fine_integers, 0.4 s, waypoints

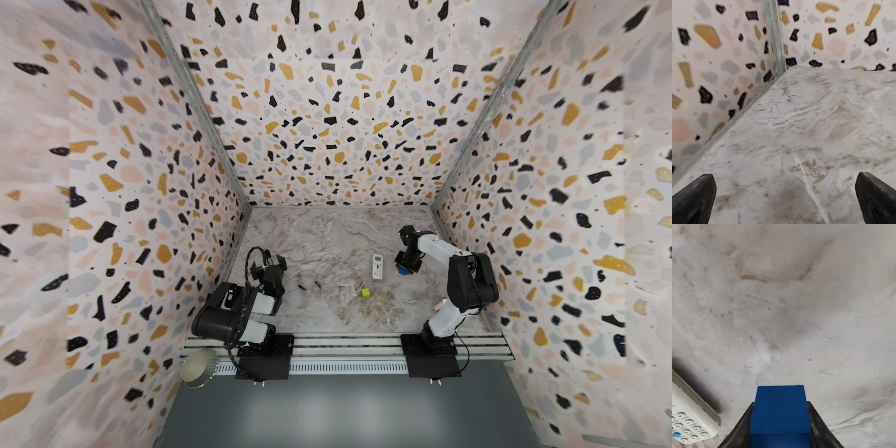R 287 -265 57, -1 1 -100, -56 -83 0, 29. L 313 351 117, 86 46 -21, 44 -89 -13, 94. Camera -139 49 877, 66 -1 -75, -1 -100 0
28660,-26483,5722,-29971,9183,140,2870,31284,35073,11670,-21433,-3872,-16831,9360

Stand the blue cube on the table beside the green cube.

24500,-10578,6696,-31285,3639,251,44,31286,35073,11678,-21430,-3874,-16835,9360
